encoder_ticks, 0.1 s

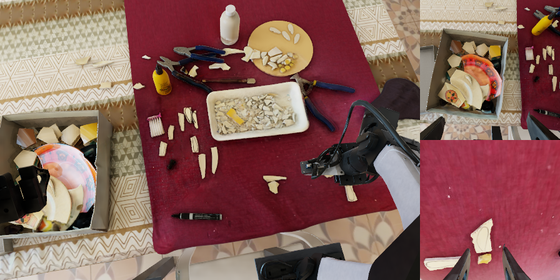R joints -31 94 53 -46 0 -115, 237 -372 25, 5 -3 -100, 99 -9 5, 36. L joints 13 77 99 -84 6 12, 273 281 315, 50 3 -87, 2 -100 -2, 92. Camera 153 -22 743, 30 -4 -95, -17 -98 -1
1696,3118,2654,1520,2051,736,36,2200,2919,3178,1093,2112,2182,92

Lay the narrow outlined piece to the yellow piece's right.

1706,3064,2679,1482,2053,758,36,2200,2919,3178,1093,2112,2182,92
